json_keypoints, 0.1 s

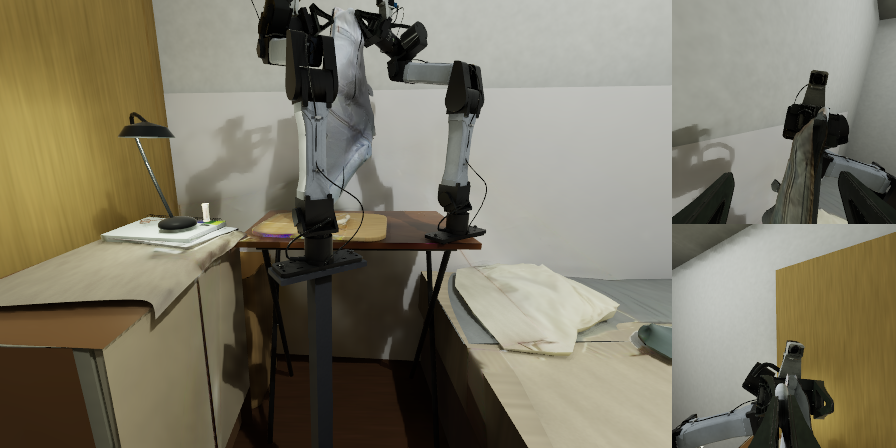R 274 -49 636, 6 89 46, 100 -7 0, 8. L 306 50 597, 11 -96 25, -99 -7 15, 80. Camera -584 529 262, 84 -49 -24, -51 -86 0
{"right": {"points": [266.4, -155.3, 580.7, 259.7, -47.9, 635.7, 288.1, -49.9, 635.6]}, "left": {"points": [293.3, 165.2, 566.6, 256.6, 46.2, 604.2, 355.5, 53.3, 589.4]}}

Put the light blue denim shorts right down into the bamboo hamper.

{"right": {"points": [266.6, -155.4, 580.8, 264.2, -48.4, 635.9, 284.1, -49.7, 635.9]}, "left": {"points": [276.1, 152.7, 576.8, 238.3, 33.1, 610.8, 337.7, 42.8, 608.9]}}
